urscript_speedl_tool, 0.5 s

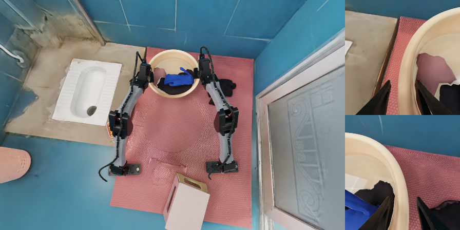R 169 853 558, -4 70 72, 100 -1 6, 53. L -189 866 535, -6 71 70, 100 2 6, 52. Camera 975, -2 96 27, 100 2 0

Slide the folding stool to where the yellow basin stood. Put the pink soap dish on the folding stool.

speedl(in_tool([0.002, 0.004, -0.001, -0.01, -0.01, 0.00]), a=5) # right
rq_move(111) # right
speedl(in_tool([0.005, -0.004, -0.005, 0.02, 0.00, -0.01]), a=5) # left
rq_move(113) # left
